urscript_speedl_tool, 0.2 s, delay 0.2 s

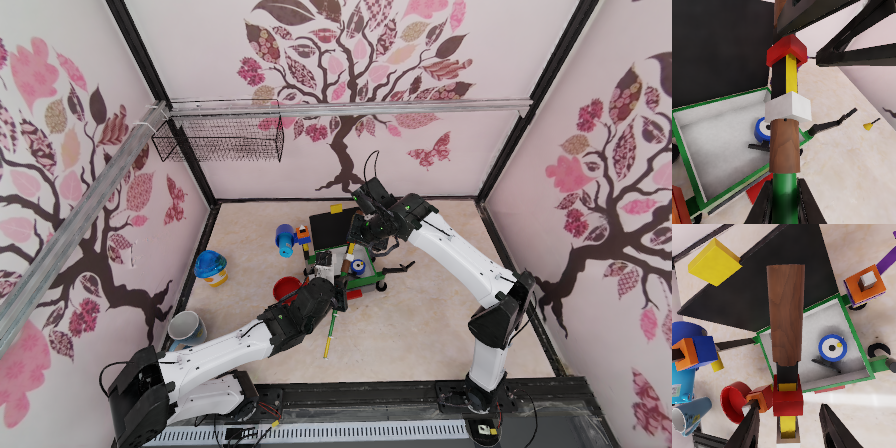R 53 623 469, -34 86 39, 91 41 -11, 46. L 11 687 379, 47 41 78, 88 -31 -36, 15. Camera 888, -1 77 64, 100 1 0

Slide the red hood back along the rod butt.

speedl(in_tool([0.000, 0.001, 0.021, 0.00, 0.00, 0.00]), a=5) # right
rq_move(128) # right
speedl(in_tool([0.000, 0.000, 0.000, 0.00, 0.00, 0.00]), a=5) # left
rq_move(255) # left
